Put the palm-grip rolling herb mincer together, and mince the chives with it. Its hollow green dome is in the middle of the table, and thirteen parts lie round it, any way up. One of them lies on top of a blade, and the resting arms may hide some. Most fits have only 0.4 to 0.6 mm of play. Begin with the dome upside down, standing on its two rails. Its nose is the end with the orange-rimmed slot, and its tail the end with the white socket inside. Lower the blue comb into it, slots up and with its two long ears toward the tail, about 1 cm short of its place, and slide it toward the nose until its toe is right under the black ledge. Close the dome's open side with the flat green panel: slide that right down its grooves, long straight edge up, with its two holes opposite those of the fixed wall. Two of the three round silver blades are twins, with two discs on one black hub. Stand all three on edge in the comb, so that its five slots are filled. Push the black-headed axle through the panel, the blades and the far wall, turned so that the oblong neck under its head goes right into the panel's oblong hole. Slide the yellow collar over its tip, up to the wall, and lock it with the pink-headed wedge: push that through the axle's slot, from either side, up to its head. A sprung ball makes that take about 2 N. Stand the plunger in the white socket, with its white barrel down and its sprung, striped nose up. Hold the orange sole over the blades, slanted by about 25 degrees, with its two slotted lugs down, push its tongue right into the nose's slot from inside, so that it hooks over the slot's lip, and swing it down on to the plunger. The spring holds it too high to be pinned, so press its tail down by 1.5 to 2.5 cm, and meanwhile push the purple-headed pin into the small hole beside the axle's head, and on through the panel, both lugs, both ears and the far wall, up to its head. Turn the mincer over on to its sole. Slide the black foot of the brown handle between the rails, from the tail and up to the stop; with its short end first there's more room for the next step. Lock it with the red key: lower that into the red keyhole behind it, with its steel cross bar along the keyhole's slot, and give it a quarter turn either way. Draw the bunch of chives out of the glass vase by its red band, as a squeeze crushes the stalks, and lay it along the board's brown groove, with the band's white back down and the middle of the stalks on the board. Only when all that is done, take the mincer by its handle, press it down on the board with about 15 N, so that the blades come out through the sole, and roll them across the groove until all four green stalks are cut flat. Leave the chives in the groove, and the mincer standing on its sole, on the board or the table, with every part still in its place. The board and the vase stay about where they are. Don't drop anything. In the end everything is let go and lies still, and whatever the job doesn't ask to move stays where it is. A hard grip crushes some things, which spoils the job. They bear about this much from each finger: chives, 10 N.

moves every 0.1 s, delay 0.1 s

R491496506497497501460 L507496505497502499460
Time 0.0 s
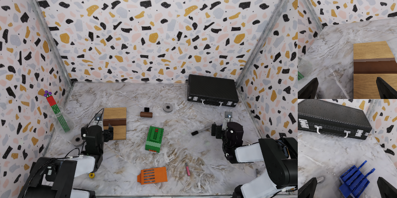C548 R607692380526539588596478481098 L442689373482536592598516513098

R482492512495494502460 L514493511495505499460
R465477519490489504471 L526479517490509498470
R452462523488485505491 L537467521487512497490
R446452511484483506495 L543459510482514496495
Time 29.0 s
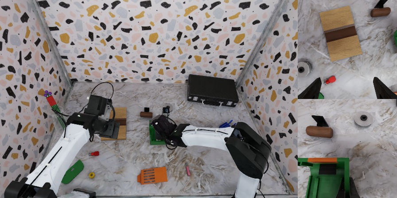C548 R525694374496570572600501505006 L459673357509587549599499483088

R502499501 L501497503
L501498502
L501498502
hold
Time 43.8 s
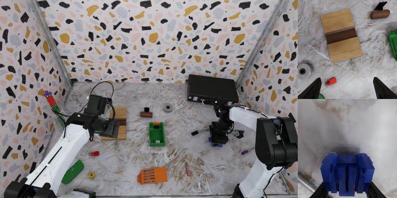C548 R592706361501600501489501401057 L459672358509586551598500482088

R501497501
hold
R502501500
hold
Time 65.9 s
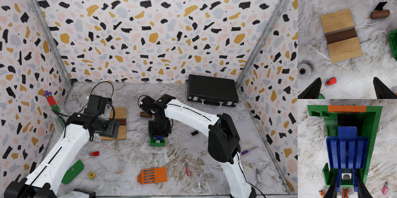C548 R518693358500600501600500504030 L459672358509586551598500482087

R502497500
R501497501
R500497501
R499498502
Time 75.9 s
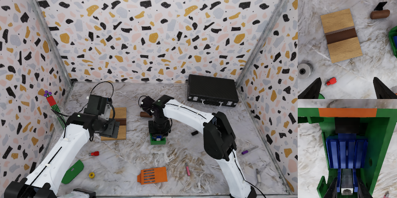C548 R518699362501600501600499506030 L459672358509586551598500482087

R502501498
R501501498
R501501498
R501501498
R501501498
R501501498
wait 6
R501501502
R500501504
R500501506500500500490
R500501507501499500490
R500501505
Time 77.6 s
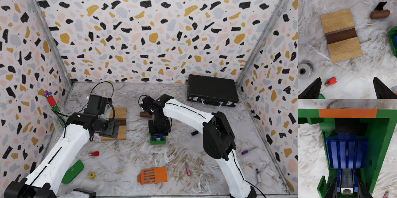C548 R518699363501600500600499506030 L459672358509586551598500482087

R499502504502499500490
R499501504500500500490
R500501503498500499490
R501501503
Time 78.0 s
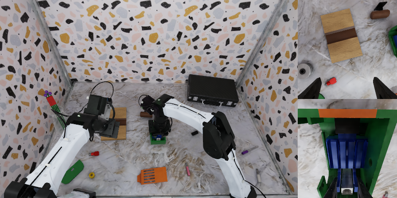C548 R518699363501600499600499506030 L459672358509586551598500482087

R501501503499498499490
R500502500
R498502500502499500490
R498502500502501500490
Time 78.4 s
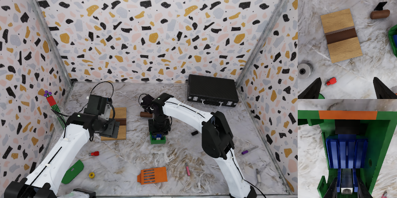C548 R518699364501600498600499507030 L459672358509586551598500482087

R498502500502504500490
R500502500502502500490
R501502501501500500490
R501502500
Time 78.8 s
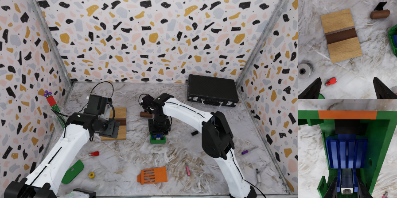C548 R518699364501600498600500506030 L459672358509586551598500482087

hold
hold
R501502500
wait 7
R501502501
hold
R501502500501500499514
R501502500501500499509
R501501500501500499508
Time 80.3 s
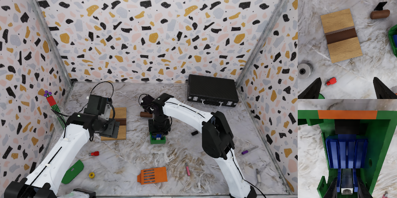C548 R518700364501600498600500506035 L459672358509586551598500482087

R500493500
R498486501503499501500
R499486501503499501500
R499486501503499501500
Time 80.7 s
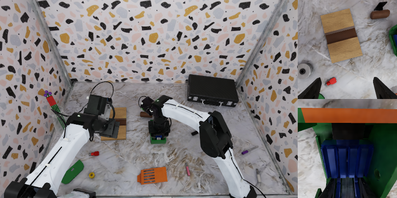C548 R519703364502600497600498506039 L459672358509586551598500482087

R499486501503499501500
R499486501
R499488500
R498491500
R498496500
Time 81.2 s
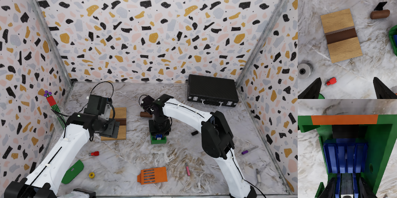C548 R519700364502600500600498506039 L459672358509586551598500482087

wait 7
R499502499
hold
hold
R499492499 L490506497497502503485
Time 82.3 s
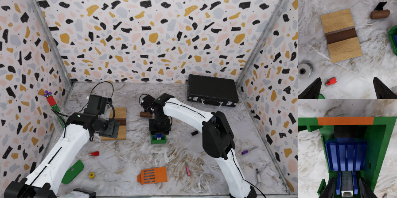C548 R519699365501600501600499506039 L459672358509586551598500482087

R500481500 L481512494495504506485
R500473500 L464524486490507511492
R503471498 L453535479485511515500
R506483495497500498500 L447543468479516516500
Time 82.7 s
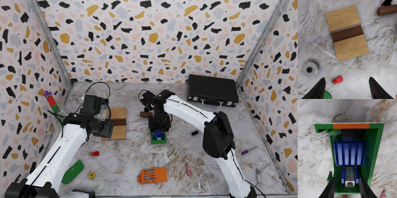C548 R517693366499600503600501506039 L452675358505588548598505481073

R507494494496500497500 L448545462476520516500
R507503493496500497500 L452543454475523512500
R505504495497500497500 L456541449475525509500
R503505497498501498500 L462537444474526504500
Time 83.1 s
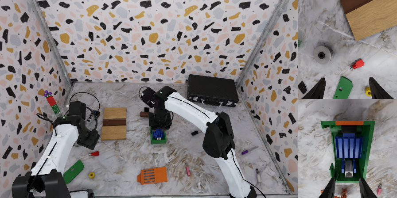C548 R518689365500600502600500506039 L434687348496596529593514467073

R503505498 L469535441474527501500
R502505499 L480528448478525497500
R502504499 L489522454482522495500
R501505499 L497513470488516496500
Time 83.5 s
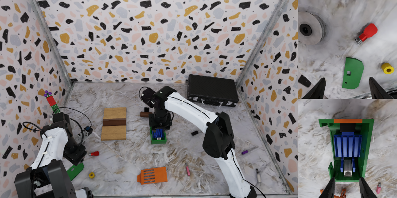C548 R519689365500600501600500506039 L422697332497600507584506446073

R501505499 L503508481492511496500
R501504499 L506505487494507497500
R501504499 L505505488494504497500
R501504499 L505505488494502497500
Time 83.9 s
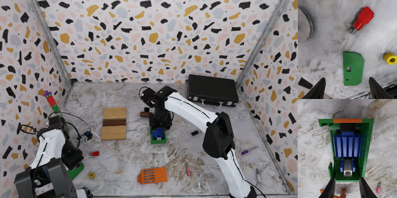C548 R519689365500600501600500506039 L421698330498600505579505439073

R501504499 L505505488494502497500
R501504499 L505504489495501497500
R501504499 L503503493497500498500
R500503500 L502501496
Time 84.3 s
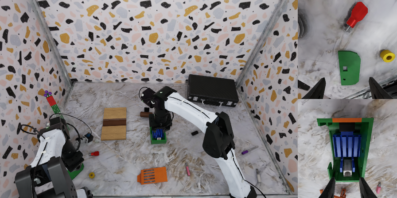C548 R519689365501600501600499506039 L422699328499600501578501437073

hold
hold
hold
R499498501
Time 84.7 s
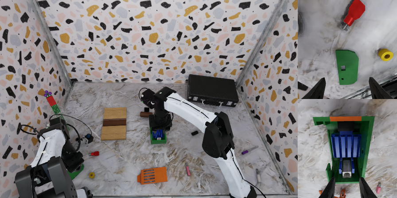C548 R519690364502600500600498506039 L422699327500600500578500438073

R499498501
R499498501
R499498501
R499498501
R499498501
R499498501 L500506501
R499498501 L500513501
R499498501 L500519502
R499498501 L499520504
R499498501 L498517507
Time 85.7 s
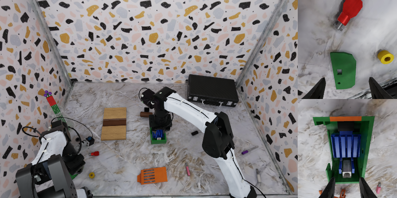C548 R519690364502600500600498506039 L423703325502600498578497438073

R499498501 L497514508503499501500
R499498501 L497512508503499501500
R499498501 L497510508503499501500
L497509507503499502500
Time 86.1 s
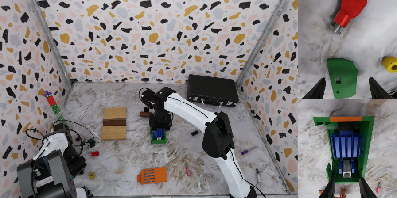C548 R519690364501600500600499506039 L423708325502600498578497438073

L497509506503500502500
L497509505
L497508505
L496504506
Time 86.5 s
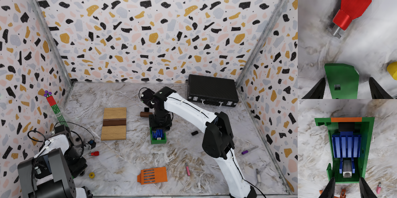C548 R519690365501600500600499506039 L423711326502600499578498438073

L497503505
L497503504
L497503504
L497503504
L497502504
L497503504
L497503504
L497503504
L497503504
L497503504
L497503504
L497503504
L497503504501500501460
L497503504501500501460
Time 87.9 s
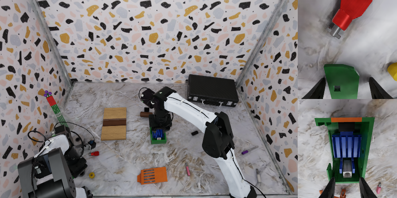C548 R519690365501600500600499506039 L423711325502600498578497438064

L495501506502500502460
L495501507502500502460
L495501507502500502460
L495501507502500502460
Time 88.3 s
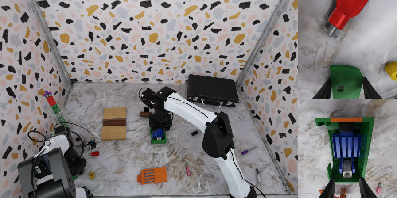C548 R519690365501600500600499506039 L424711325503600498578497438051

L495501507502500502490
L495501507
L495501507
L495501507502500502490
L495501507502500502490
L495501507502500502490
L495501507502500502490
L495501507502500502490
L495501507502500502490
L495501507502500502490
L495501507502500502490
L495501507502500502490
L495501507502500502490
R494492506502499502489 L496490507502500502490
R489484512505499505489 L496479507502500502490
R480470521509499509494 L494458513504500503490
